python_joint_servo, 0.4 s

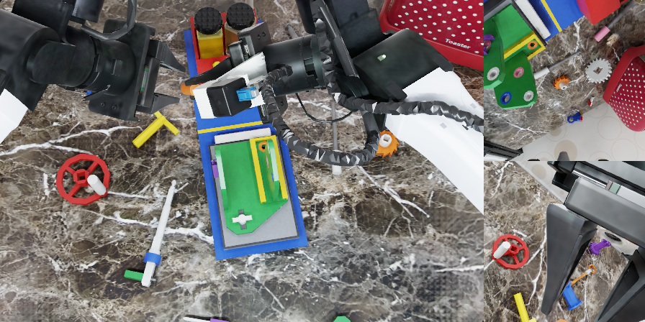R joints 33 98 90 -30 -49 -73, 312 49 283, 1 91 -41, 75 26 60, 14. L joints -24 93 100 -66 23 -100, 326 86 268, 25 -54 -80, 88 -22 43, 33. Camera 1 -2 853, 36 1 -93, 0 -100 -1
right.servo_j([0.582, 1.715, 1.563, -0.525, -0.862, -1.281])
right.gripper.move(0.014)
left.servo_j([-0.420, 1.632, 1.737, -1.152, 0.393, -1.741])
left.gripper.move(0.033)

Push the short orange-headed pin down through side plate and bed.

right.servo_j([0.574, 1.725, 1.594, -0.589, -0.855, -1.288])
right.gripper.move(0.000)
left.servo_j([-0.384, 1.787, 2.069, -1.400, 0.462, -1.377])
left.gripper.move(0.034)
